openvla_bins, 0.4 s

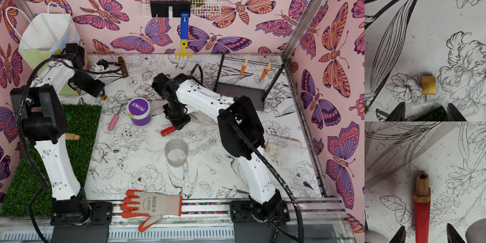R -22 7 898, -2 47 88, 51 76 -39, 45. L -360 -129 959, 12 25 96, 85 47 -23, 47. Camera 849, 2 -48 -88

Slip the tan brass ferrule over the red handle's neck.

128 126 132 130 128 130 124 128 128 128 128 128 128 129
